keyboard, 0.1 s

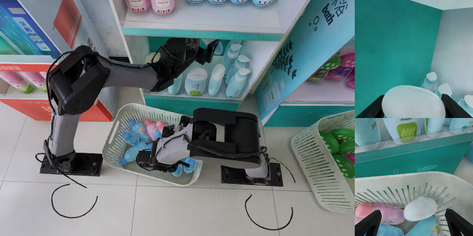R 28 702 244, 29 55 78, 94 0 -34, 91. L 107 505 521, 66 0 75, 75 -9 -66, 74. Camera 905, 0 92 39, 100 0 0

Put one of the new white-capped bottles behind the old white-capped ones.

R> f4 w1 L> d1 f6 w3 k1 e1 j1 x40
